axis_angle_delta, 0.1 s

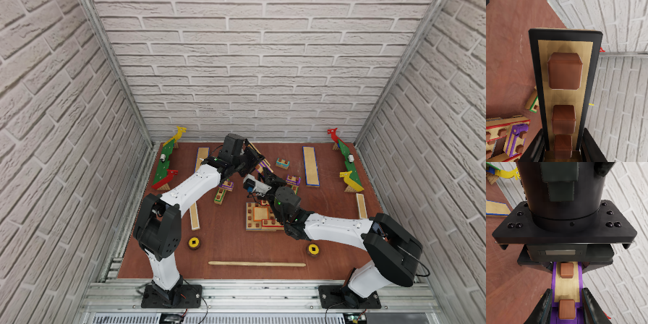R 364 -12 246, 95 30 -6, 21 -52 83, 31. L 431 -3 236, 51 -67 -54, 20 -51 83, 31. Camera -118 65 903, 63 0 -78, 0 -100 0

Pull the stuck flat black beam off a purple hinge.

right position: -1.5 1.4 2.4; rotation: 0.47 -0.44 0.77 2.6; gripper: 0.0
left position: 1.6 0.8 -2.6; rotation: 0.64 -0.07 0.76 5.1; gripper: 0.0
